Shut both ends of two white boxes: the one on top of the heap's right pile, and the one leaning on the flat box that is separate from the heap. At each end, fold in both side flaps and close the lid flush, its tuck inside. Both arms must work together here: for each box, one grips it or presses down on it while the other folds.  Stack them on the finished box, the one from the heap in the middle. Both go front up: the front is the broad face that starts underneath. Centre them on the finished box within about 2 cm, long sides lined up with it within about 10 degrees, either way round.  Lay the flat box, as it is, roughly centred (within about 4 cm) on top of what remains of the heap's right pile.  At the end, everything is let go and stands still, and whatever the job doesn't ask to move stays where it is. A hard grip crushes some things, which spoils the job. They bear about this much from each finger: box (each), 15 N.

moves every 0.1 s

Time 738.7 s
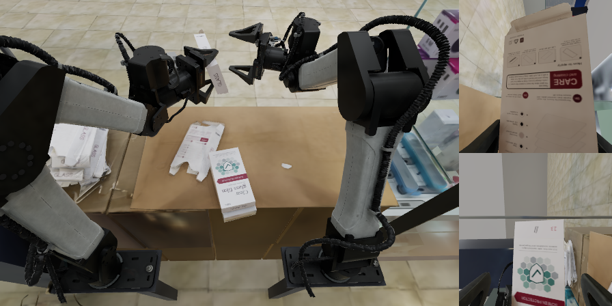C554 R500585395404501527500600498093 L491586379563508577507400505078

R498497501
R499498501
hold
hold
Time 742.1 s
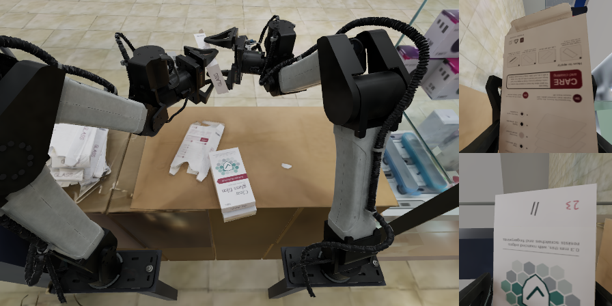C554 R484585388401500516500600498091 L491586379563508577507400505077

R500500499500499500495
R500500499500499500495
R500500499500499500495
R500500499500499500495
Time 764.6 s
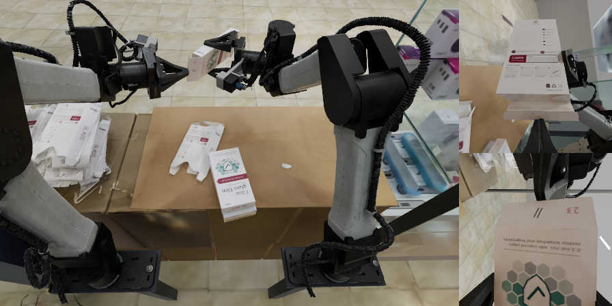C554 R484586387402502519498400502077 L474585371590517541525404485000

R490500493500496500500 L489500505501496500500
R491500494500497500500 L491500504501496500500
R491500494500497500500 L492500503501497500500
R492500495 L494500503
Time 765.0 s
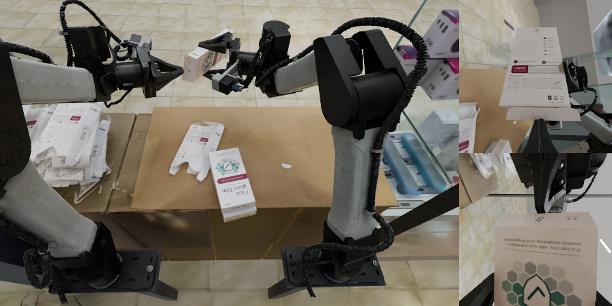C554 R480586384401502516498400502077 L471585372588517544525404486000

R492500495500497500500 L496500502501498500500
R495500496 L498500502
R495500496500497500500
R494500496
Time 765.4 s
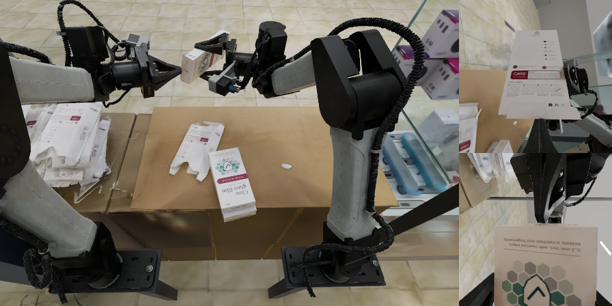C554 R478586383401502514498400502077 L470585373588517545525404486000

R495500496
R497500498
R498500499
R498500498
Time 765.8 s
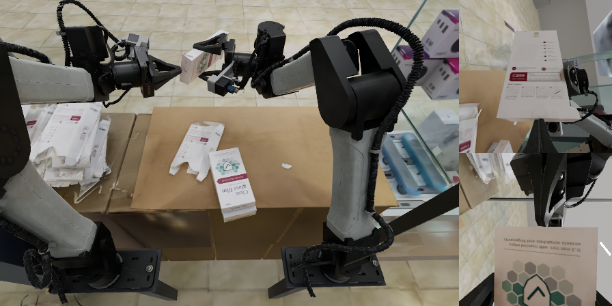C554 R477586383401502514498400502077 L470584373588517545525404485000

R499500498
R498501498
R499501498 L500503500
R499501499 L500503499
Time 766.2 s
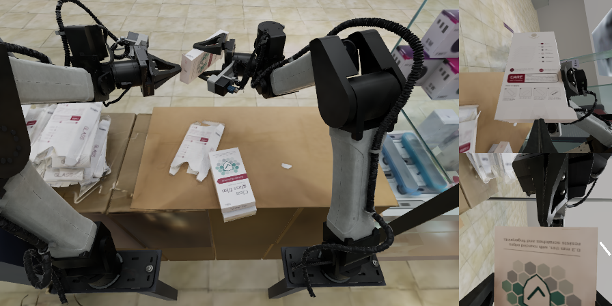C554 R477586383401502514498400502077 L470584373588516545525405484000

R499501499 L500504499
R499500499 L500504499
L500504499
L500504499
L500504499
L500504499
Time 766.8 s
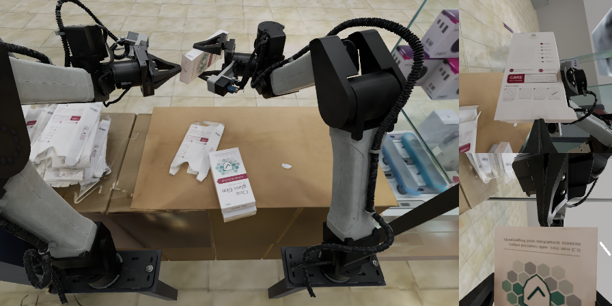C554 R477586383401502514498400502077 L470584373588515545525405484000

R512501507499502500500 L500504499
R524500516499505500500 L500504499
R536500524500508500500 L500503499
R532500522500508500500
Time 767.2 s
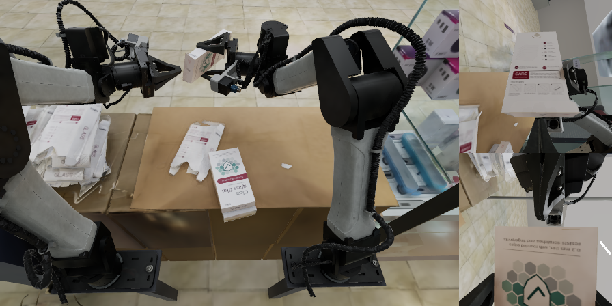C554 R481586384401502515498400502077 L469585373587516546526405485000

R522491514492509501500
R507482503485510502500
R501475496479511503500 L497501495500497507500
R499473494475514503500 L494503490502495514500
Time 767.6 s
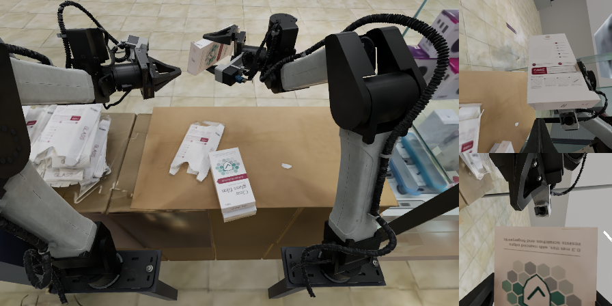C554 R483579383402502520501401512077 L469587373586519547528405488000

R500479495472515503500 L495504482504495520506
R503488497469517503500 L496499475507497524506
R505494498468518503500 L499503469507499526510
R507496497468518503500 L503511465504501527509
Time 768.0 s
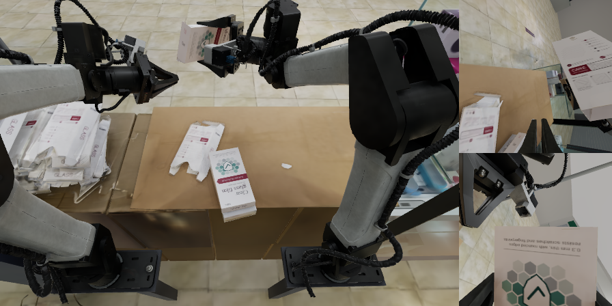C554 R481571378404503526505405531077 L468588368579533551545412487005

R508496496469518503500 L504518462502503528514
R510497495469519504500 L504523460500503528510
R511499493469519504500 L502524458500504528514
R512502492469519504500 L502524457501505528509
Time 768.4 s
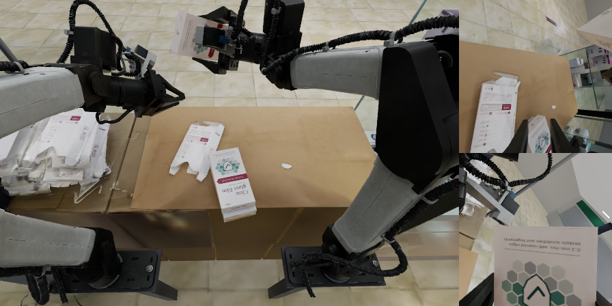C554 R480565372407508536515418556077 L471595355569555548568428485025

R514504492470519504500 L500524458501505527514
R515506492470519504500 L499524459502506527509
R517508491471520505500 L496524461502505527514
R518510490471520505500 L494524462503505527509
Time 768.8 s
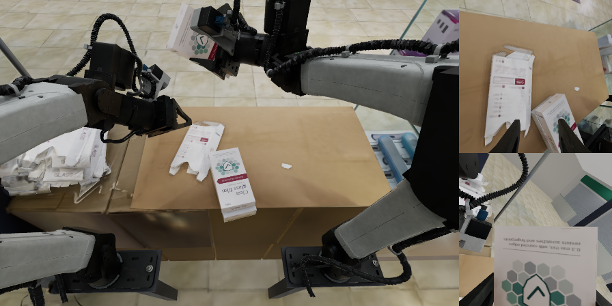C554 R481563365411514544526436572077 L473603342556571543583447480043

R520512488472520505500 L492523464505504527514
R521512488472520505500 L491523466507504527509
R522513488473521505500 L489521470509502526506
R522515488473521506500 L488519474512501525500
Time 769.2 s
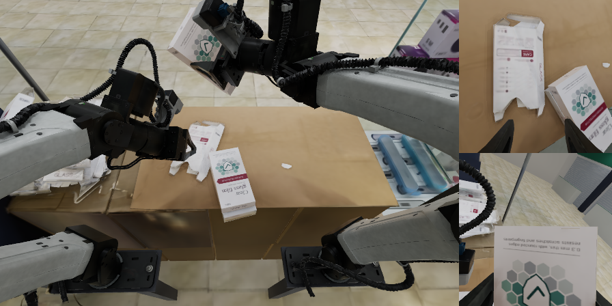C554 R484562357416520551539456581077 L474612329540582542591470472054

R524518487474521506500 L487511486510499518500
R525520487474522506500 L488502498508497511500
R527521487474522506500 L489495507506496505500
R527521486475522506500 L493493506505497502500
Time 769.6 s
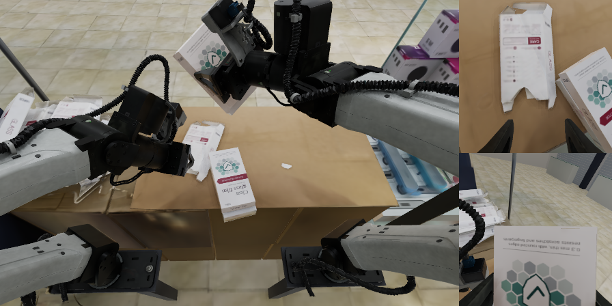C554 R489564349422527557553479582077 L472615326530584545594483470054

R529524486476523506500 L496493504504498501500
R529526485476523506500 L497493503504498500500
R530528486476523506500 L498494503503498500500
R531528486477524506500 L499495502
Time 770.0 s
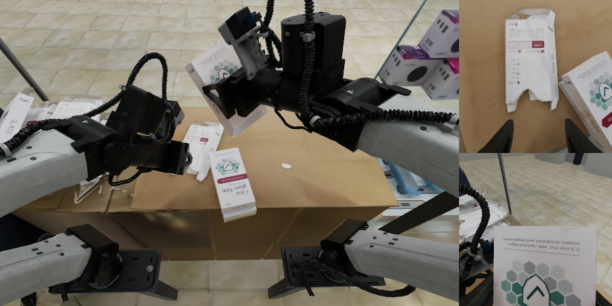C554 R494568341429535561565501576077 L471614327528583548594485471054

R532530486477524506500 L500498501
R532531486478524505500
R533532486478525505500
R533533486478525505500
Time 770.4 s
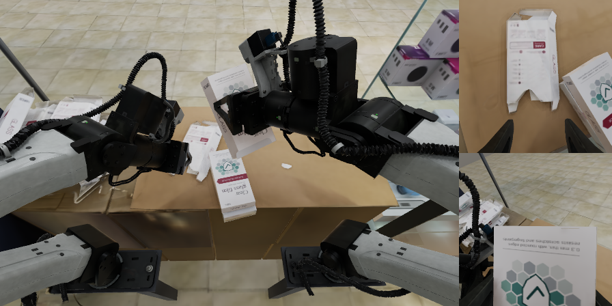C554 R501574333436543564576522562077 L471614327528583548595485471054

R532534487479524505500
R530532490482522504500
R526529493484520502500
R520522499489516500500
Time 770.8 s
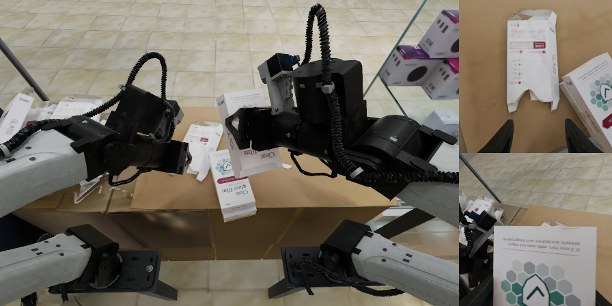C554 R506581327442551564582536545077 L471614327528583548595485472054

R518519501492514500500
R517518501493513499500
R516517500494512499500
R514515501495511499500
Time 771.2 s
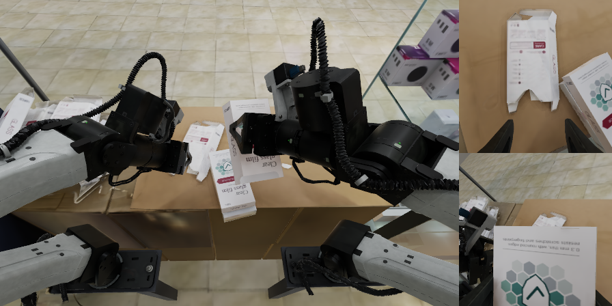C554 R508584325445554563583541537077 L471614327528583548595485472054

R514515502495511498500
R515515502496511498500
R514514502496510498500
R514513503497510498500
